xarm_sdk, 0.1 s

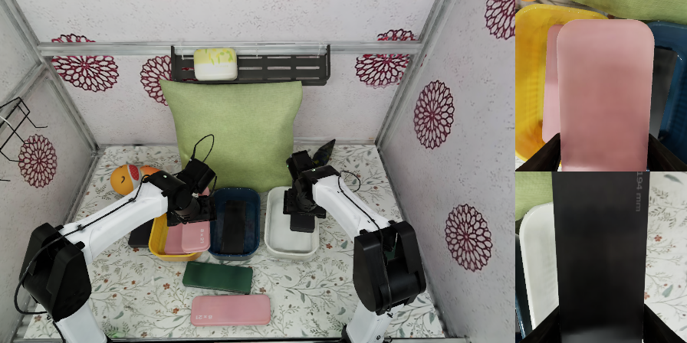R 368 -212 123, 30 -4 -95, -13 -99 0, 70. L 344 100 135, 32 -1 -95, 10 -99 4, 76. Camera -108 -69 878, 64 -1 -77, -2 -100 0
right.set_servo_cartesian([368.3, -211.8, 122.9, 180.0, -17.4, -7.3])
right.set_gripper_position(690)
left.set_servo_cartesian([344.0, 100.3, 134.7, 177.4, -18.3, 6.3])
left.set_gripper_position(751)

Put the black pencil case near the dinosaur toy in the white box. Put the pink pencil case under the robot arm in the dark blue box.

right.set_servo_cartesian([359.6, -202.7, 126.9, 179.9, -17.9, -7.6])
right.set_gripper_position(282)
left.set_servo_cartesian([353.8, 69.2, 131.2, 180.1, -18.1, 3.6])
left.set_gripper_position(345)
